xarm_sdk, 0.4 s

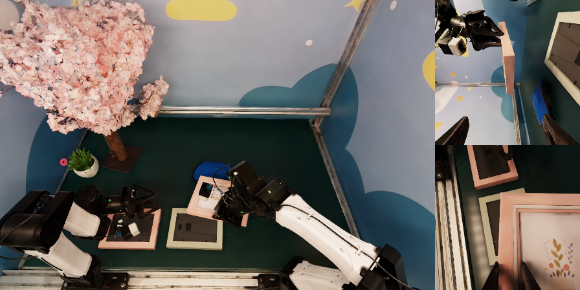R 172 -74 172, 11 59 -80, 96 -26 -6, 24. L 220 132 156, 12 -99 0, -2 0 -100, 83. Camera -130 -75 868, 64 0 -77, 1 -100 0
right.set_servo_cartesian([172.3, -74.1, 171.8, -176.1, -36.9, 72.5])
right.set_gripper_position(222)
left.set_servo_cartesian([219.6, 132.3, 155.7, -90.1, -0.9, -173.1])
left.set_gripper_position(759)

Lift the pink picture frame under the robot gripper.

right.set_servo_cartesian([160.4, -14.5, 195.9, -179.2, -41.0, 89.0])
right.set_gripper_position(0)
left.set_servo_cartesian([219.7, 132.3, 156.0, -90.1, -0.9, -173.1])
left.set_gripper_position(762)
